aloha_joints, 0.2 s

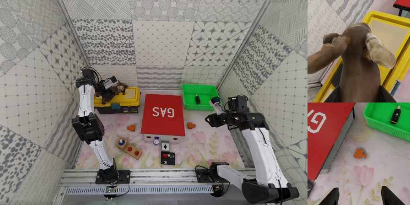R joints 1 61 78 -73 -11 -16, 247 -269 282, 54 20 -82, 34 -94 0, 59. L joints 16 114 120 -63 33 70, 492 356 260, 58 -40 -71, -78 -53 -35, 50. Camera -132 80 886, 63 -2 -77, -1 -100 2
[0.287, 1.997, 2.102, -1.098, 0.572, 1.228, 0.55, 0.023, 1.070, 1.367, -1.269, -0.190, -0.275, 0.65]

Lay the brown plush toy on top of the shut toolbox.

[0.284, 2.023, 2.104, -1.033, 0.615, 1.239, 0.11, 0.023, 1.070, 1.367, -1.269, -0.190, -0.275, 0.66]
